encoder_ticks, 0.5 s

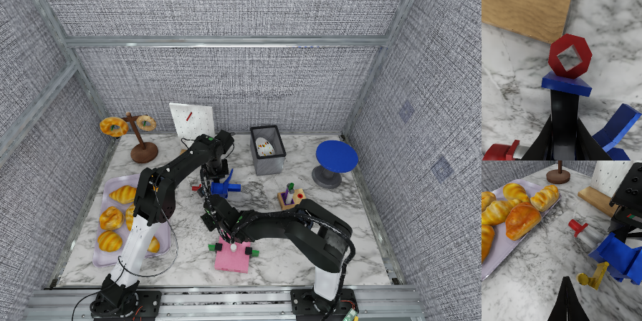R joints 57 104 53 13 14 8, 291 71 80, 61 51 -61, 66 -75 3, 0. L joints -31 142 128 -68 -7 -38, 449 50 54, 18 2 -98, 13 -99 0, 25. Camera -128 -44 878, 63 -1 -78, -1 -100 0
2699,3231,2656,2192,2208,2143,0,1692,3660,3507,1273,1973,1610,25

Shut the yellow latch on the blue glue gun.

2699,3273,2629,2316,2203,2148,0,1692,3660,3508,1273,1973,1610,0
